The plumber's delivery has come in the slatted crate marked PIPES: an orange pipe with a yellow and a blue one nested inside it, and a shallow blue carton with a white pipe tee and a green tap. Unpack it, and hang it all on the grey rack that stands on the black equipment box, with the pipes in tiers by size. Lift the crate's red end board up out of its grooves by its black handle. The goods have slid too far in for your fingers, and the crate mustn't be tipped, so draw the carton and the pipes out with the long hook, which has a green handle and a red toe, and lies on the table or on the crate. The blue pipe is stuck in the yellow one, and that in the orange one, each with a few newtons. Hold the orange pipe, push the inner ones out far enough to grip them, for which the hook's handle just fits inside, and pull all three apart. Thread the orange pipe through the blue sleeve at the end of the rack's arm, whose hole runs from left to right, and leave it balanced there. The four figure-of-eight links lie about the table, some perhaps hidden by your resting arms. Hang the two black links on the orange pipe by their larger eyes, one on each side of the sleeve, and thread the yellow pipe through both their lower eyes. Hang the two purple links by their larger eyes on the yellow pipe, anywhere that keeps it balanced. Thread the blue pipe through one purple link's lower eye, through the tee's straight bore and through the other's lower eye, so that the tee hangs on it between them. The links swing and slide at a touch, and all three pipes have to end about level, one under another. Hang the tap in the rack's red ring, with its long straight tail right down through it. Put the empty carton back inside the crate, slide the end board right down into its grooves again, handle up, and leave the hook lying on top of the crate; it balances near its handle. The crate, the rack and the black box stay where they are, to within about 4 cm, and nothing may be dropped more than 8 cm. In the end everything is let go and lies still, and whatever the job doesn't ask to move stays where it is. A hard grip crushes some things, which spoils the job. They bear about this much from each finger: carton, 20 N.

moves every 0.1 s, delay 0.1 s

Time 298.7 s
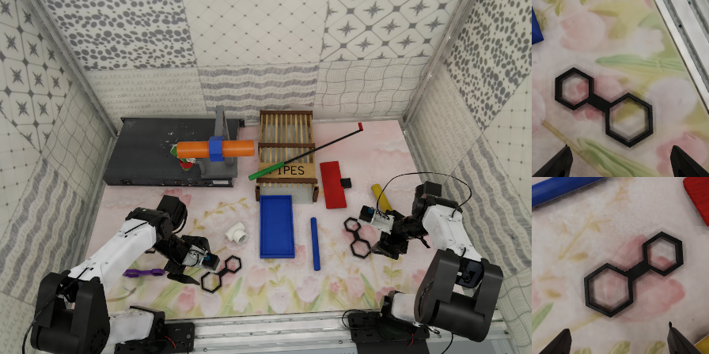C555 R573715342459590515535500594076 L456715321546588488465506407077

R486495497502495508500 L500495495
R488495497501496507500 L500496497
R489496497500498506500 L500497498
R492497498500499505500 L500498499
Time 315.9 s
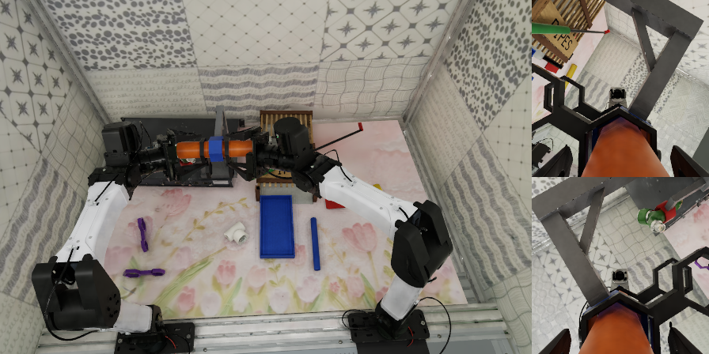C555 R475655382413524543500588452077 L457656381588525541500415552077

hold
R500498500
R500498500
R500497500
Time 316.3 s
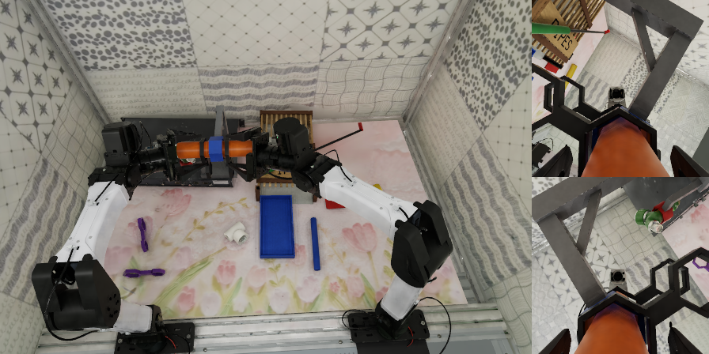C555 R475656381413524543501587452077 L457656381588525541500415552077

R500497500
R500497500
R500497500
R500497501
R500497500
R500497500
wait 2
R508499499500499501500 L493502497499501500500
R515499497500498501500 L487503494499503500500
R526500495 L477503493499503500500
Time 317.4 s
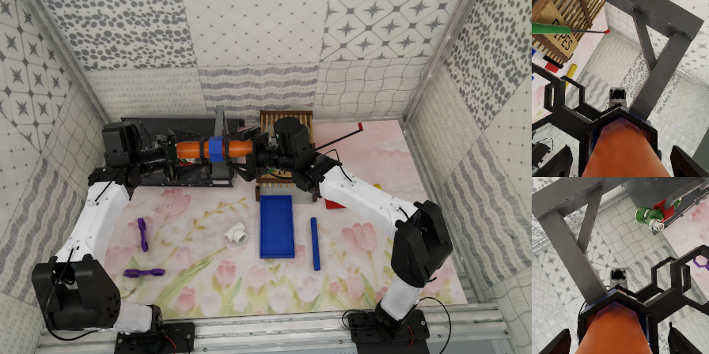C555 R475655381412524542501588452077 L457657381588525541500415552077

R537500494 L469500494499504500500
R543497493501498500500 L466497495500504499500
R542495492 L466498495500504499500
R544501492505498497500 L465506494499504501500
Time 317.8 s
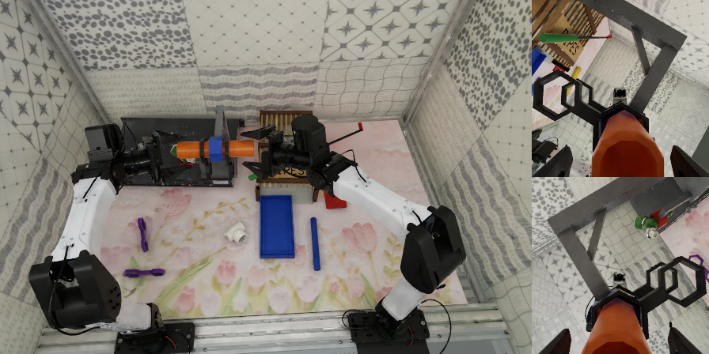C555 R487654383412523542500588452077 L445656380587527542501415552077

R546508492507499493500 L463510495499503504500
R556525486517502482500 L459530488500503520500
R566537482527504472500 L456550478501504535500
R571547475531504465500 L455565471500505547494
